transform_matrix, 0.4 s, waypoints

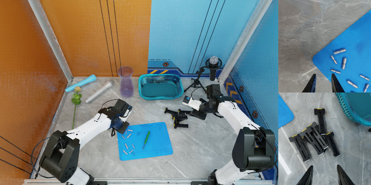R 374 -258 118, 38 30 -87, 86 -45 22, 41. L 297 152 79, 31 -10 -94, -52 -85 -9, 28. Camera -132 55 900, 64 0 -77, 0 -100 1
right matrix: 0.330 0.864 0.381 0.374 0.838 -0.454 0.304 -0.258 0.435 0.219 -0.873 0.118; gripper: 0.041
left matrix: 0.792 -0.523 0.315 0.297 -0.522 -0.848 -0.096 0.152 0.317 -0.088 -0.944 0.079; gripper: 0.028

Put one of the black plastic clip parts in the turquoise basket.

right matrix: 0.153 0.983 0.104 0.354 0.942 -0.177 0.286 -0.230 0.299 0.054 -0.953 0.111; gripper: 0.035
left matrix: 0.765 -0.637 0.095 0.270 -0.632 -0.771 -0.076 0.121 0.121 -0.002 -0.993 0.064; gripper: 0.018
